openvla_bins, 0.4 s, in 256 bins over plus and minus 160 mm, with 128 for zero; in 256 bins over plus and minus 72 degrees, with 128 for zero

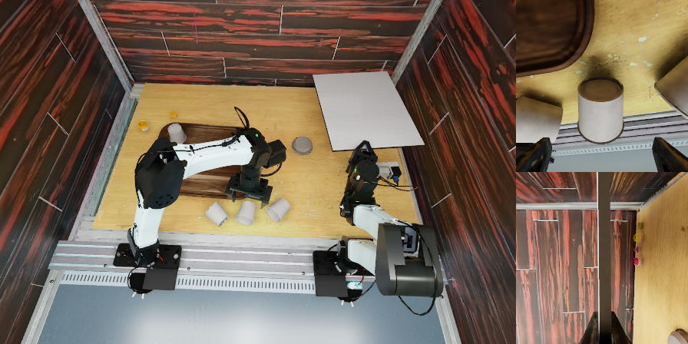R 337 -85 859, 35 -78 52, -1 55 84, 9. L -31 95 868, -8 69 72, 97 22 -11, 88. Camera 886, 1 -50 -86

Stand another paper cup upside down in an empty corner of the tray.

128 128 128 128 128 128 0 127 140 146 124 127 128 248
